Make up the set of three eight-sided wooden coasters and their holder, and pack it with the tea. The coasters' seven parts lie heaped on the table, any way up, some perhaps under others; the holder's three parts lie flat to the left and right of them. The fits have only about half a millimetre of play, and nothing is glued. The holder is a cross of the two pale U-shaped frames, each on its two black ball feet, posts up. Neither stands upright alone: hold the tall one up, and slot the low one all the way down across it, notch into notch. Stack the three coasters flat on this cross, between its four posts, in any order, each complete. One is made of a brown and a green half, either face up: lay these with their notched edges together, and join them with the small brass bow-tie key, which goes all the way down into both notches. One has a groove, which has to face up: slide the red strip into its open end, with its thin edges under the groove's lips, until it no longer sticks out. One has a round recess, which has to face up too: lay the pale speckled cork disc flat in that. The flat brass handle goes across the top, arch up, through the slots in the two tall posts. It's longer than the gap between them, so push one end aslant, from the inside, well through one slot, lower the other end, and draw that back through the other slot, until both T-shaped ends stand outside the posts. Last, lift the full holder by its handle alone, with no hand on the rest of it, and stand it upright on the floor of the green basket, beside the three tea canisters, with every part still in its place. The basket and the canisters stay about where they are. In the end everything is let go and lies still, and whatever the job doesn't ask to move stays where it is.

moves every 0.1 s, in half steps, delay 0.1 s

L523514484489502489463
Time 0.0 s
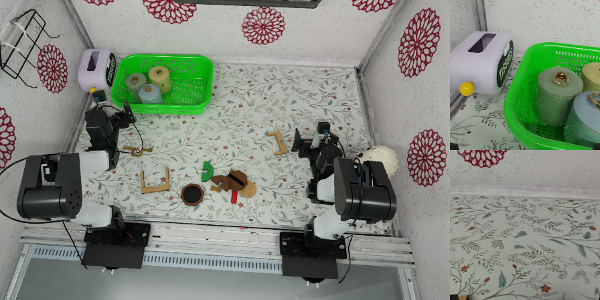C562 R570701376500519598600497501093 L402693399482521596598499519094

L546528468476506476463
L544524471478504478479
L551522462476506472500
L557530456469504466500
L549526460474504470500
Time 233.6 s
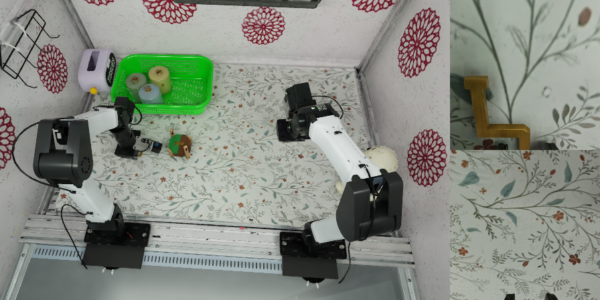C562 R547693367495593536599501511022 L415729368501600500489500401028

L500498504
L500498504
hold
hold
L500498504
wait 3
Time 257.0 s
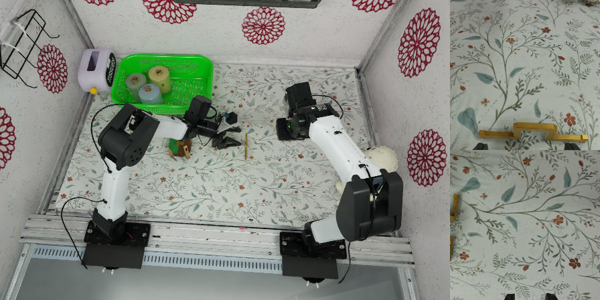C562 R547693368495592540600501510027 L514716379591541498497500400055

R443536512522512500507 L441488484479480518500
R435532519528516502500 L429488487475472520500
R438528531534520503500 L423486490474468522500
R446524532532520504500 L429486489475470520500
R444530532532522504500 L427486487476470522500
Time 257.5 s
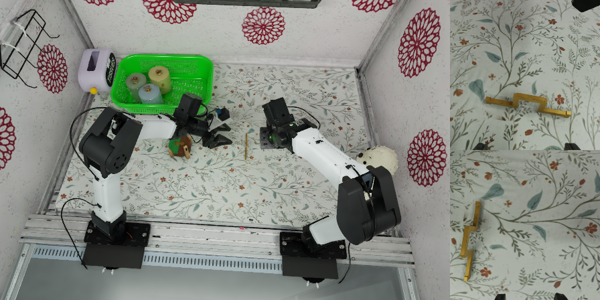C562 R533702368496587549600500508033 L502713378586551506512491401055

R442534534532524504500 L423492486474468522500
R446534530530522504500 L426496481474470522500
R448538522526520502500 L424496482474468522500
R449540518524518502500 L424496482472468522500
R449542514522516500500 L424496480472468522500
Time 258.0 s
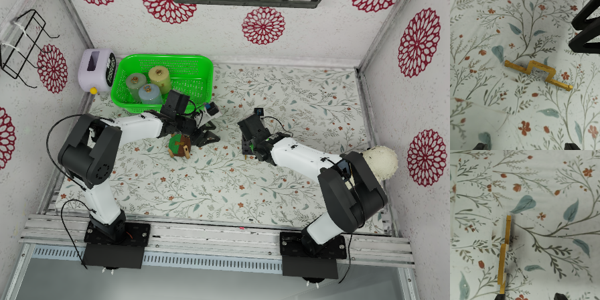C562 R521711370500580560600499501033 L490710377578561515530484406055

R469530510516514501500 L420494480472468522500
R491510513514514501500 L422496478472468522500
R505496514512512501500 L428498475473470520500
R509496509510510499500 L444500478479476516500
R509500507506508498500 L454498481483480511500
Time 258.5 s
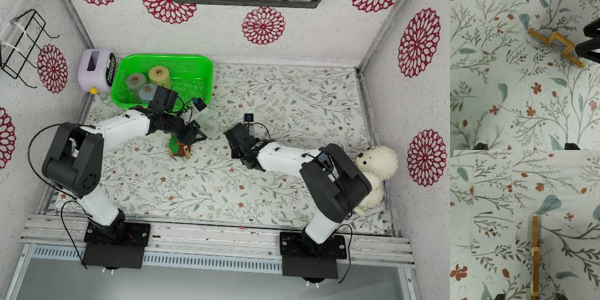C562 R515715371501577564600500498033 L477707376567571520548479415055

R508502503504506498500 L459496485485482509500
R508504503504504498500 L461494487486484507500
R504504502 L467490488488486507500
R504506500 L471486488490488505500
L475484490492488505500
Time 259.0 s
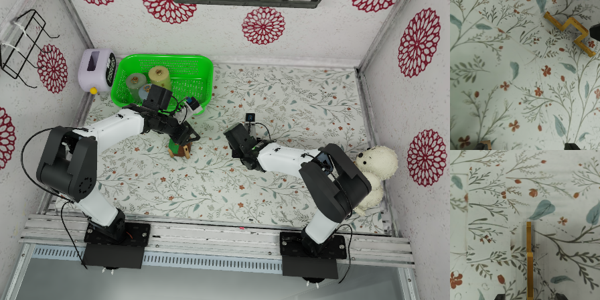C562 R517715371503575566600499495033 L472707375562576521555477420055

L473480494494488504500
L476478496494488502500
L482480497496490502500
L488482497496492500500
L494482496498494500500
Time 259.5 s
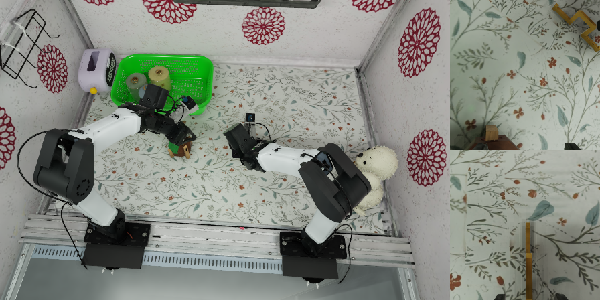C562 R517715371503575566600499495033 L469707375559578521559476423055

L494482496
L496482496
L496482496
L496484498
L498490500
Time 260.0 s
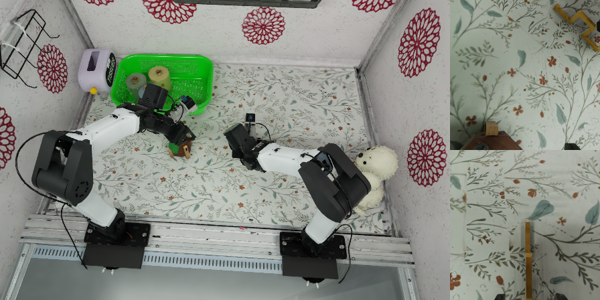C562 R517715371504575566600499495033 L468705374559577522560476424055

hold
hold
hold
hold
hold
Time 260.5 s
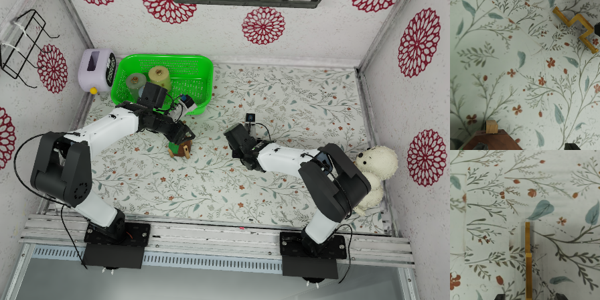C562 R517715371504575566600499495033 L468704374559578522561476424055

R501508508
R501516518500502502500
R499514516
R500512520
R498508520
R498508520
R497510518
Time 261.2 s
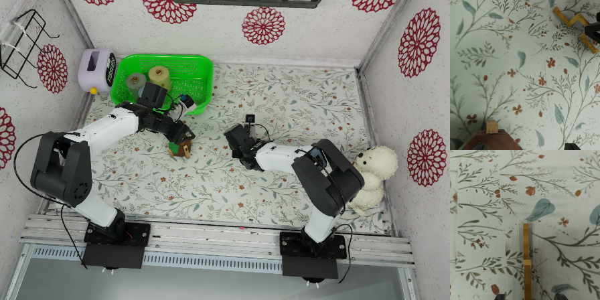C562 R517720374505576565600499494033 L468704374559578522561476424055

R497508518
R499510516500496502500
R499512514
R499508512
R497502508
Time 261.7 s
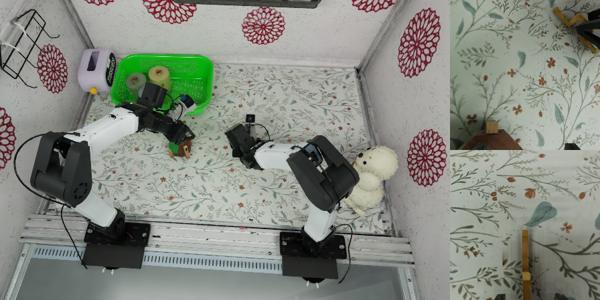C562 R518722376505576565600499494033 L468704374559578522561476424055

R498500506
R498498504
R498500504
hold
hold
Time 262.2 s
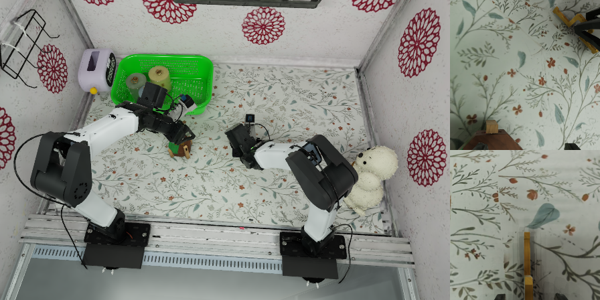C562 R517722376504575565600499495033 L468704374559578522561476424055

hold
hold
hold
hold
hold
